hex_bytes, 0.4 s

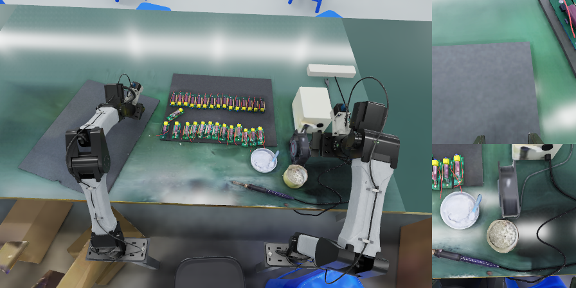R 350 666 374, 2 87 49, 100 0 -4, 92. L -317 915 693, 22 75 63, 94 2 -34, 33. Camera 981, 2 87 49, 100 -2 0

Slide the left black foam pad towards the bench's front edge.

800800800800800800000A176E2BEA82C9DF7C3A23
